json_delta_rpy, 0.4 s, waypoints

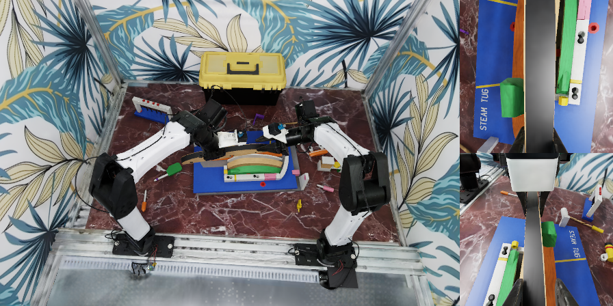R 319 -70 174, -7 92 -39, 98 15 16, 29. L 294 57 161, 20 -35 -91, -97 -17 -15, 20. Camera -179 10 979, 50 2 -87, 5 -100 1

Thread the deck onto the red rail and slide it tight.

{"right": {"position": {"x": -1.0, "y": -63.2, "z": 26.7}, "rotation": {"roll": -1.4, "pitch": 4.5, "yaw": -6.7}, "grip": 0.30}, "left": {"position": {"x": 10.9, "y": -13.6, "z": 18.6}, "rotation": {"roll": 4.1, "pitch": 3.4, "yaw": 5.5}, "grip": 0.00}}
